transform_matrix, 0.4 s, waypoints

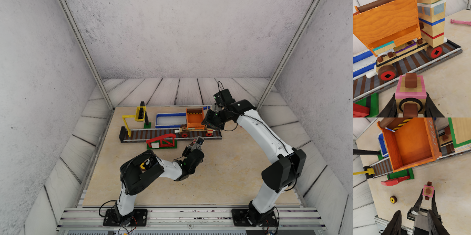R 373 -88 254, 33 43 -84, -19 -84 -51, 34. L 345 -43 98, 91 -24 -33, -33 -91 -25, 31. Camera -125 54 880, 66 1 -75, 0 -100 -1
right matrix: 0.924 -0.190 0.332 0.373 -0.329 -0.839 0.433 -0.088 0.196 -0.509 -0.838 0.254; gripper: 0.034
left matrix: 0.242 -0.325 0.914 0.345 -0.332 -0.913 -0.237 -0.043 0.912 -0.246 -0.329 0.098; gripper: 0.031

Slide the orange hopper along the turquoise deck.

right matrix: 0.757 0.029 0.652 0.465 -0.029 -0.997 0.077 -0.103 0.652 -0.078 -0.754 0.248; gripper: 0.035
left matrix: 0.146 0.047 0.988 0.369 0.002 -0.999 0.047 -0.025 0.989 -0.005 -0.146 0.091; gripper: 0.000
